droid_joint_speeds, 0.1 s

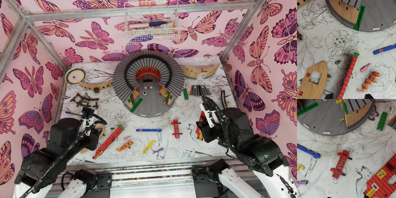R joints 23 47 64 -66 -1 2, 197 -217 269, 59 26 -77, 36 -93 -4, 30. L joints -25 48 64 -66 -1 -4, 197 216 270, 59 -26 -76, -36 -93 4, 30. Camera 25 7 869, 44 -2 -90, -6 -100 -1

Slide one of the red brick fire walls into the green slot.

[0.46, -0.08, -0.38, 0.60, -0.03, -0.12, 0.67, -0.40, -0.11, -0.42, 0.63, 0.05, 0.13, 0.67]
